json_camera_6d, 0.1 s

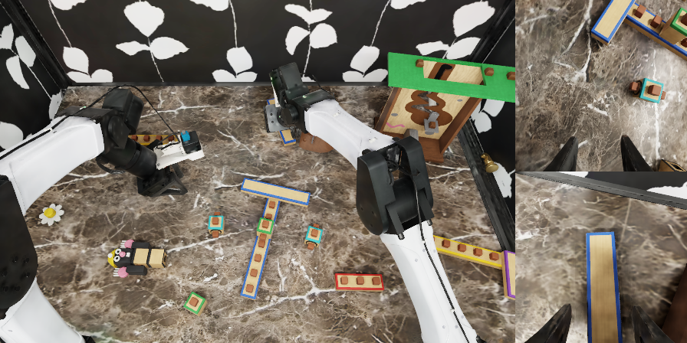R 62 -143 894, -13 -9 99, 98 -17 12, 57. L -168 23 715, 50 39 77, 28 77 -57, 41. Camera 712, -1 -53 -85
{"right": {"position": [0.062, -0.143, 0.894], "rotation": [-0.157, -0.982, -0.109, 0.979, -0.169, 0.116], "gripper": 0.057}, "left": {"position": [-0.168, 0.023, 0.715], "rotation": [0.819, -0.500, -0.281, 0.276, 0.774, -0.570], "gripper": 0.041}}

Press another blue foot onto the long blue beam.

{"right": {"position": [0.062, -0.143, 0.904], "rotation": [-0.148, -0.982, -0.119, 0.980, -0.161, 0.114], "gripper": 0.057}, "left": {"position": [-0.168, 0.023, 0.715], "rotation": [0.819, -0.500, -0.281, 0.276, 0.774, -0.570], "gripper": 0.041}}
